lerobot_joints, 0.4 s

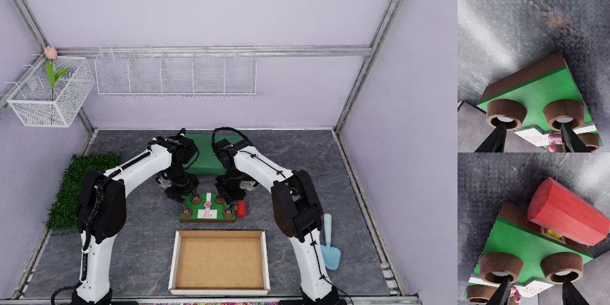R joints 32 124 104 -71 -15 92, 330 -49 58, -15 21 -97, -88 -48 3, 48. L joints -28 122 102 -72 13 -86, 336 79 61, -15 -19 -97, 85 -53 -3, 51. Camera -128 -54 864, 65 -1 -76, -1 -100 0
{"right_j1.pos": 31.7, "right_j2.pos": 124.1, "right_j3.pos": 103.7, "right_j4.pos": -70.8, "right_j5.pos": -14.7, "right_j6.pos": 92.2, "right_grip.pos": 53, "left_j1.pos": -28.3, "left_j2.pos": 122.4, "left_j3.pos": 102.2, "left_j4.pos": -71.7, "left_j5.pos": 13.3, "left_j6.pos": -85.6, "left_grip.pos": 56}

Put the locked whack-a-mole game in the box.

{"right_j1.pos": 31.7, "right_j2.pos": 124.7, "right_j3.pos": 102.2, "right_j4.pos": -68.3, "right_j5.pos": -14.6, "right_j6.pos": 92.2, "right_grip.pos": 54, "left_j1.pos": -28.5, "left_j2.pos": 122.5, "left_j3.pos": 100.0, "left_j4.pos": -68.9, "left_j5.pos": 13.3, "left_j6.pos": -85.8, "left_grip.pos": 56}
